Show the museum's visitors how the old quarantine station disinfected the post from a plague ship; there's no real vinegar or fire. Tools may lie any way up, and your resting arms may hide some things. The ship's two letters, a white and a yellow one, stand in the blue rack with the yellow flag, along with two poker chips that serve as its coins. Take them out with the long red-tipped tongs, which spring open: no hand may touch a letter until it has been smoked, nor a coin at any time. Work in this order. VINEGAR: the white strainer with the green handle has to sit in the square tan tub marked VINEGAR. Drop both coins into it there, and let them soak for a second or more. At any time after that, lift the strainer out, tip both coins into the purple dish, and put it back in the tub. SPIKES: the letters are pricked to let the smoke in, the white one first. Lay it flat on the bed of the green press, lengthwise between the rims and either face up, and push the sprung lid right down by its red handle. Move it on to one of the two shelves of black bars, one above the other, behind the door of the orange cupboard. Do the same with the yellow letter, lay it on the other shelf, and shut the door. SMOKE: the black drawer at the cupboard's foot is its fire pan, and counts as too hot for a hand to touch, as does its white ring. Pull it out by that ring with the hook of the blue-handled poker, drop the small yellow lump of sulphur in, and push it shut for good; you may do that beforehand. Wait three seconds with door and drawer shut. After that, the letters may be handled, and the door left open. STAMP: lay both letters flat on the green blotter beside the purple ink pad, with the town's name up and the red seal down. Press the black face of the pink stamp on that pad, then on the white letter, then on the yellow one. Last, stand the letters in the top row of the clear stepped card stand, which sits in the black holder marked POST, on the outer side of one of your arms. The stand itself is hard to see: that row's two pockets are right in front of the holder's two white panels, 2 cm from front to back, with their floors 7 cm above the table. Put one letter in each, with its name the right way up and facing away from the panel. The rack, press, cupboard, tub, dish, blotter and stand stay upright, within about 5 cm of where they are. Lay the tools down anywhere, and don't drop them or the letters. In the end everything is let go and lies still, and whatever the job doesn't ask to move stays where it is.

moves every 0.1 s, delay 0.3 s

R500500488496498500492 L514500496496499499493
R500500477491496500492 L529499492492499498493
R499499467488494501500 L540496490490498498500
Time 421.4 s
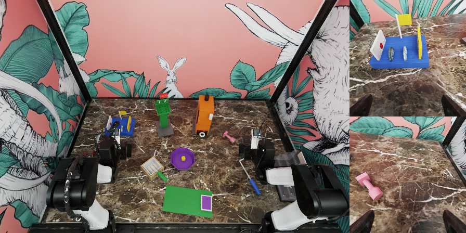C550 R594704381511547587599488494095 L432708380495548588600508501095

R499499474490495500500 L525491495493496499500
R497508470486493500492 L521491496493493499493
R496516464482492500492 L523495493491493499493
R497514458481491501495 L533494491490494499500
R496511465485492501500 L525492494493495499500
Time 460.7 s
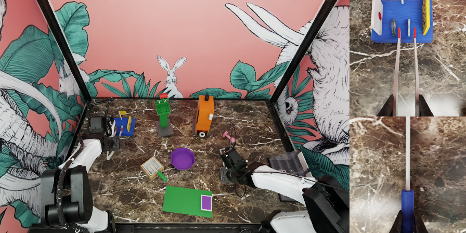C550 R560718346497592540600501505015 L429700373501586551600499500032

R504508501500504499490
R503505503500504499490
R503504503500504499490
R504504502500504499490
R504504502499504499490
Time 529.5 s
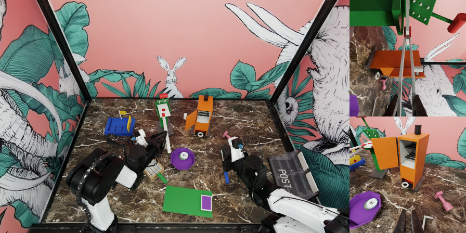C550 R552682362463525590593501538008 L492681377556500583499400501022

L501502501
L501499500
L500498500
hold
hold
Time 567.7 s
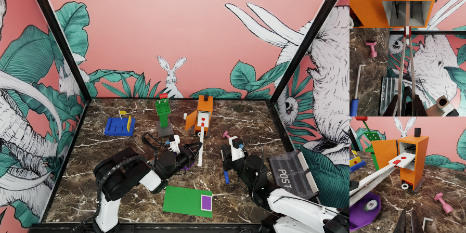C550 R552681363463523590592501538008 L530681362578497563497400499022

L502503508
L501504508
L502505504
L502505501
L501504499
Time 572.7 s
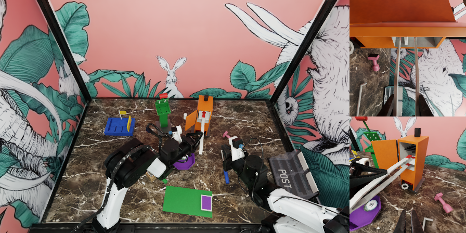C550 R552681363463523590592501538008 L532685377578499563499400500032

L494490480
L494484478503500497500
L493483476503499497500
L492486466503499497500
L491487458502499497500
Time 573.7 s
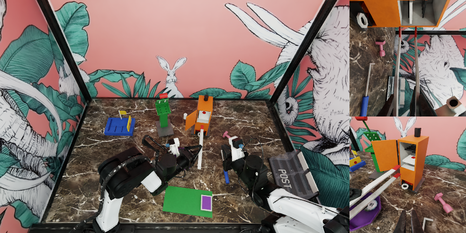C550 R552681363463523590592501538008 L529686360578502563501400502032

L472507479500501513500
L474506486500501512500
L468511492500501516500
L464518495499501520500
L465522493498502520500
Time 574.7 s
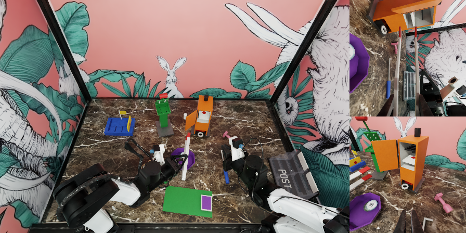C550 R552681363463523590592501538008 L511686349575517564524403498032

L465533487494504523500
L463528488495504524500
L461528489495504526500
L468524490495504521500
L468520492496504521500
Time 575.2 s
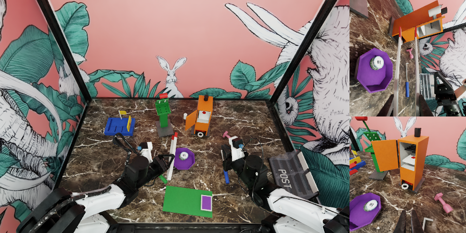C550 R552681363463523590592501538008 L497688350568531566545411496032

L466519494496504523500
L472514496496503519500
L470511497497504520500
L467513498497504522500
L472512497497503517500
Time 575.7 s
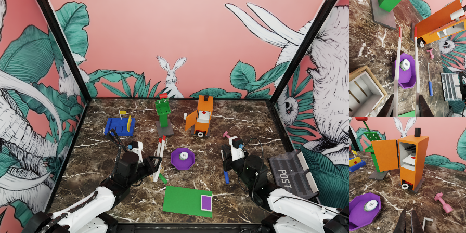C550 R552681363463523590592501538008 L482693350557547567566425497032

L472513498497503518500
L470515501496503520500
L473513502496502517500
L470513504496502520500
L466514504496502523500
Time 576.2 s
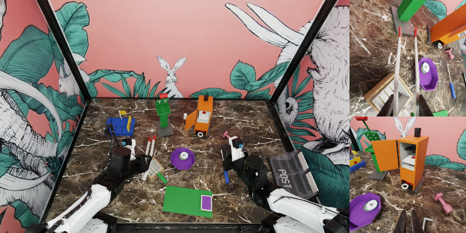C550 R552681363463523590592501538008 L471696352545559567581441497032

L472512503496502519500
L469511505497501520500
L466511506497501522500
L459509511499500525500
L458507514500500525500
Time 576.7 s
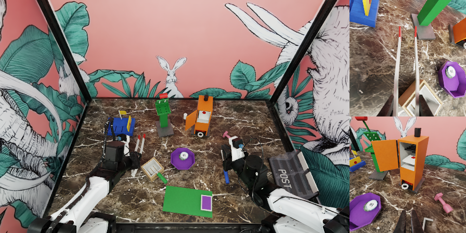C550 R552681363463523590592501538008 L459699357530568567592462497032

L469504509500501519500
L474503511501501517500
L477500512502500514500
L477500514502499513500
L482498511502499510500
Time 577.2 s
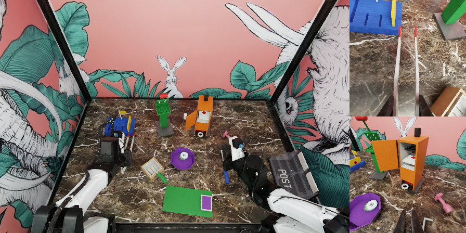C550 R552681363463523590592501538008 L445702361511574567599487498032

L489500511501500506500
L494502510500500503500
L496504510
L497505509
L497504508
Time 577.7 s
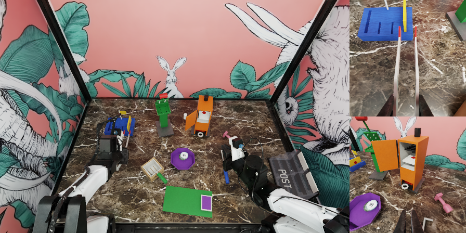C550 R552681363463523590592501538008 L439704366502574568600500496032

L497503509
L497503509500499500500
L498501507
L498499504
L498498502
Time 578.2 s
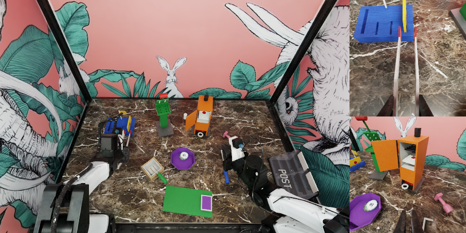C550 R552681363463523590592501538008 L439706369502574567600501496032

L498498501
L498499500
L498500500
L498500500
hold
L499501499
L499502498
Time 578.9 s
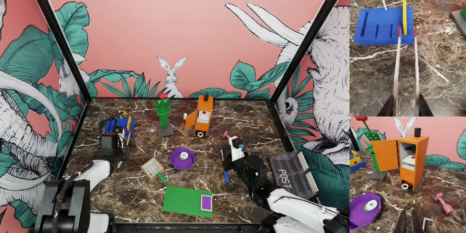C550 R552681363463523590592501538008 L439706370502574568600501496032

L500502498
L500502498
L500502498
L500502498
L500501499
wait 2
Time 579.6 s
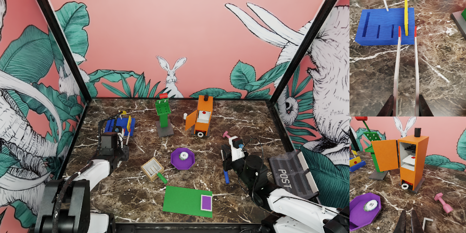C550 R552681363463523590592501538008 L438706370502574568600501497032

hold
hold
L501503507
L501505515501499500500
L502508520
L502506522
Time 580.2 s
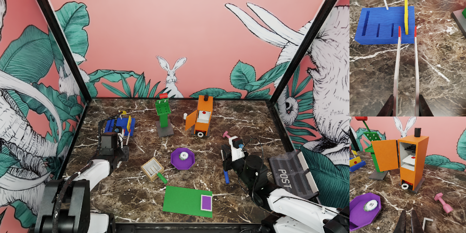C550 R552681363463523590592501538008 L438706370502574567600501497032

L502502520504499500500
L502499517504499500500
L502496513504499500500
L502495509504500500500
L502495506504500500500
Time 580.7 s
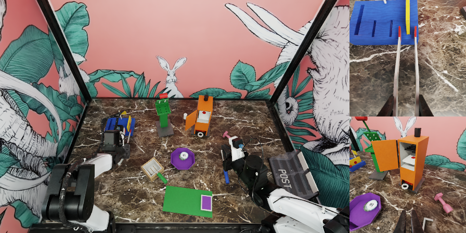C550 R552681363463523590592501538008 L438712375501577564600501498032

L503496504503501500500
L503496504503501500477
L503497504503501500477
L502497503502500501487
L501498503502500501488
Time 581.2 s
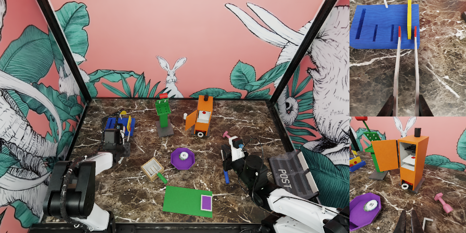C550 R552681363463523590592501538008 L438711377500576565600500499027

L501498503502500500488
L501498503
L500498502
L500498502
L500498502
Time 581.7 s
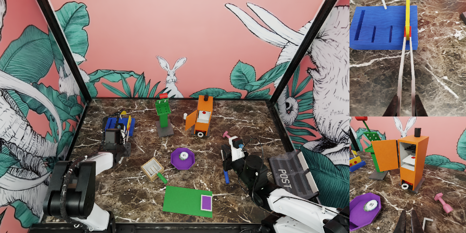C550 R552681363463523590592501538008 L438711377500575566600501499022

L500490498500500500490
L500482495
L501472490499500499490
L501465487
L506465476497500495490
L510474464495500490490
L516488454493500484490
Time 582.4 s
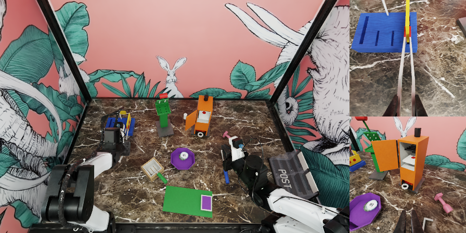C550 R552681363463523590592501538008 L438704378500572569600501499022

L521500450492499479490
L525512450490499475490
L529514453490499473490
L532507464493500472490
L534500472496500472490
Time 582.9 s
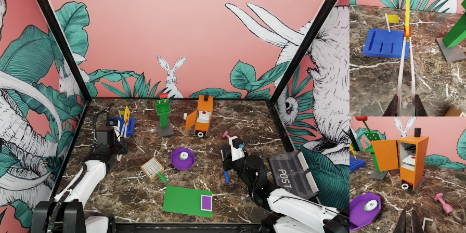C550 R552681363463523590592501538008 L442691370508566575599487501022

L534499478496500472490
L534499481497499472490
L534498483498499472490
L533496485498498472490
L532493487499498472490
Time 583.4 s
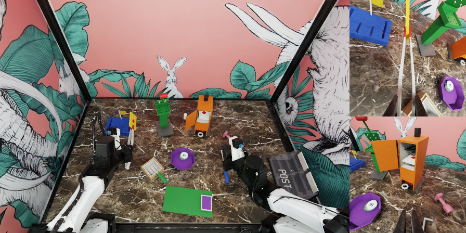C550 R552681363463523590592501538008 L454688361529559576588453503022

L530492488500497472490
L529491489500497472490
L527490490501496472490
L526488492501495472490
L525486493502495472490
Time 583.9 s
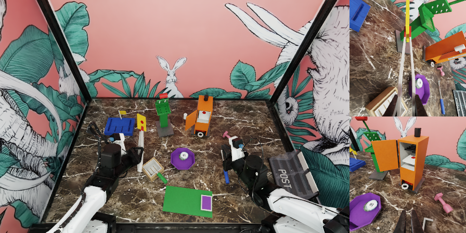C550 R552681363463523590592501538008 L466685357543546578570429503022

L525488495501495473490
L525492498500494473490
L526493503500494473490
L526490506501494473490
L527480512504494473490
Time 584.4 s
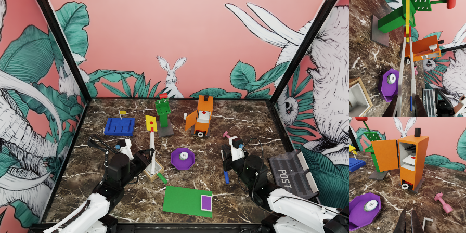C550 R552681363463523590592501538008 L479681354555527579543410502022

L526473514506495474490
L520471513507496478490
L516472516507496482490
L514475517506497485490
L512484515504499489490
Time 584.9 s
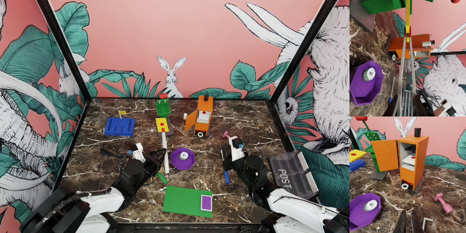C550 R552681363463523590592501538008 L493682356558513581514401506022

L505491513502499494490
L500494511502499497490
L498496511
L497500511
L497502511500500502490
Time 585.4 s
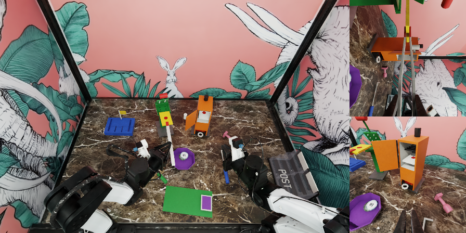C550 R552681363463523590592501538008 L496677361557502582501400501022

L499502510
L500502508
L501502506
L502503503
L502502502
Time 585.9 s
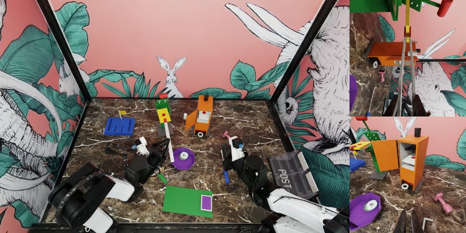C550 R552681363463523590592501538008 L495676365555500584500400500022

L502503502
L502503502
L502503502
L501504501
L501505501499500503490
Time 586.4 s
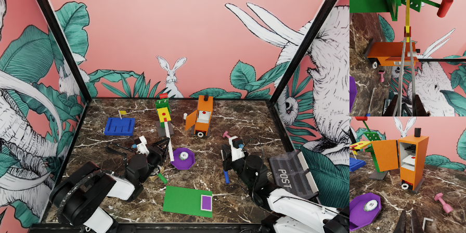C550 R552681363463523590592501538008 L495676365555499583499400500022

L500506500498499503490
L500504500
L500502500
hold
L499497500
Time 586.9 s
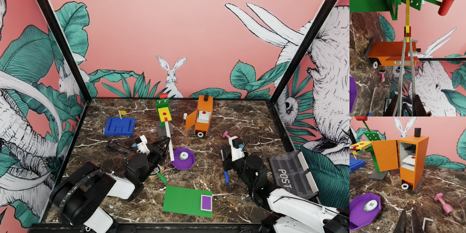C550 R552681363463523590592501538008 L495677366556501583501400500022

L499496500
L499496500
L499496500
L499496500
L500496500
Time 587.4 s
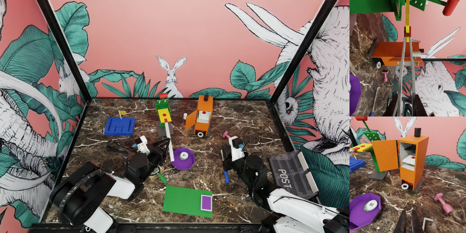C550 R552681363463523590592501538008 L495678366556503583503400502022

L500497500
hold
hold
hold
L500500507501501498490
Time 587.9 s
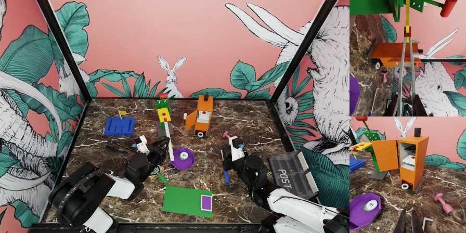C550 R552681363463523590592501538008 L495677366555502583502400501022

L501500514501502497490
L501502521501502496490
L501505522501502496490
L501505514500503497490
L502505509500503497490
L501505507501503497490
L501507508500503497490
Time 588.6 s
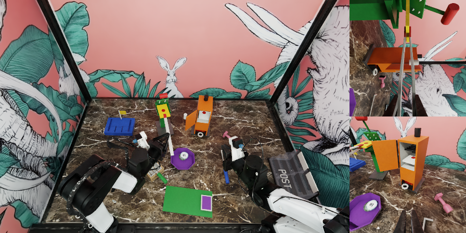C550 R552681363463523590592501538008 L494678373554500584501400500022

L500510507
L500509505500502499490
L500509504
L500510504
L500508503
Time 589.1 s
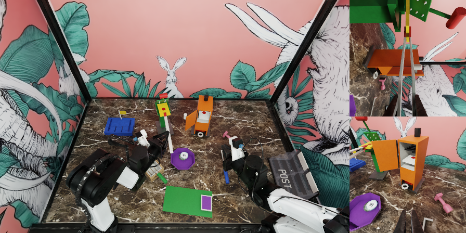C550 R552681363463523590592501538008 L494680376555499583499400499022

L500506502
L500504500
L500504500
L500505500
L500506500
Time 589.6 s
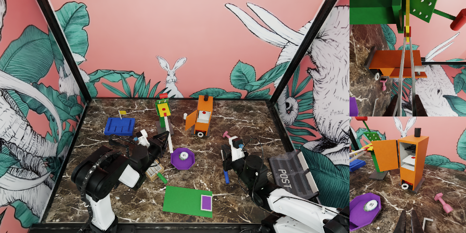C550 R552681363463523590592501538008 L494681377555499583499400499022

L500505500
L500503499
L500500499
hold
hold
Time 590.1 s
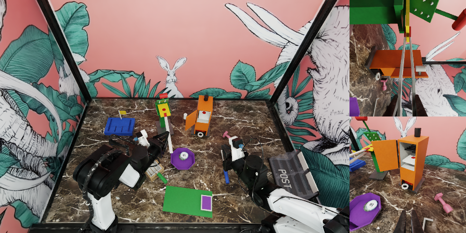C550 R552681363463523590592501538008 L494682377556499583499400499022

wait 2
R489495508499501499500 L499504500
R478490517497501499500 L500505500
R469484526497502499500 L499507499499499501490
R477485521498502500500 L500505499
R480487519498503500500 L499503499
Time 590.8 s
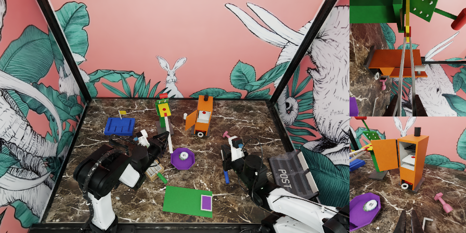C550 R549681364463525589592500538008 L494682377557498582499400499022

R480488518498502500500 L500502499
R472482522 L500503499
R478484517 L500503499
R477485517 L500503498
R476487519497501499500 L500503498
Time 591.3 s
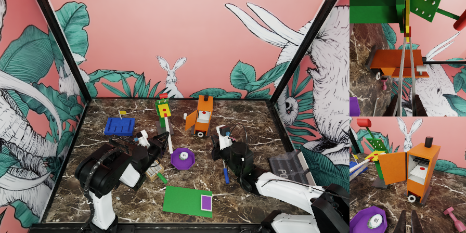C550 R538674373462525589592500539008 L494683377557499582499400499022

R470485523497501499500 L499502499
R477488517497501499500 L499502499
R478489516497501499500 L499502499499500501514
R476490517496501498500 L499502499499500501509
R470486522497501498500 L500501500500500500505
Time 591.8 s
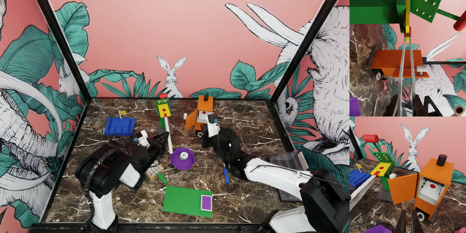C550 R527666382461524589592501540008 L494683377556499583499400499022

R476490516497501498500
R477491515497501498500
R476491517496502498500
R470486522496501499500
R477490516497501499500
